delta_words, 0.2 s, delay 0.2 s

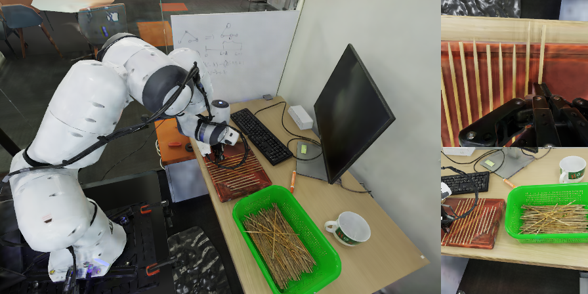R 31 830 668, 0 100 0, -37 0 93, 3. Camera 875, 4 74 67, 100 -6 0

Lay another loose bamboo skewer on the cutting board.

R left 2 near 1 tipaway 0 close 3
